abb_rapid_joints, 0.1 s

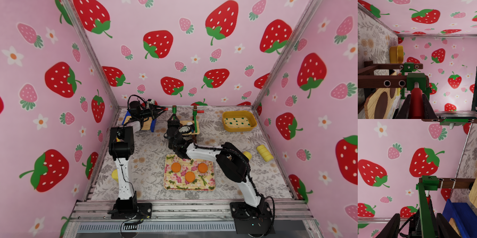R joints 56 125 88 35 56 90, 437 89 231, 100 0 -2, -2 -3 -100, 51. L joints 2 132 90 40 74 -89, 543 160 201, 30 -95 0, 0 0 100, 16. Camera -116 63 893, 64 0 -77, -1 -100 0
T_ROB_R: MoveAbsJ [56.1,125.4,88.1,34.6,55.5,90.4], vmax, fine, tool0;
T_ROB_R: g_MoveTo 51.3;
T_ROB_L: MoveAbsJ [1.8,132.0,90.4,40.3,74.0,-88.8], vmax, fine, tool0;
T_ROB_L: g_MoveTo 16.3;

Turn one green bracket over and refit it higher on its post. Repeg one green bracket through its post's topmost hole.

T_ROB_R: MoveAbsJ [56.0,125.4,87.8,34.7,55.0,90.7], vmax, fine, tool0;
T_ROB_R: g_MoveTo 52.0;
T_ROB_L: MoveAbsJ [0.9,132.0,90.0,40.7,73.0,-89.1], vmax, fine, tool0;
T_ROB_L: g_MoveTo 0.0;
